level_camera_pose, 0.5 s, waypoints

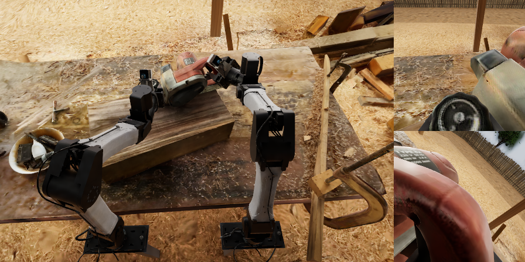R 62 599 691, -65 22 73, 55 -53 65, 58. L -175 613 599, 1 23 97, 100 1 -1, 50. Camera 826, -1 84 54, 100 1 0
R515650423435522573555447565058 L456653400501523597600501499050

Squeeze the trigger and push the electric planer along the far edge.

R504653419432524569553451569053 L444655399491524597600505508039
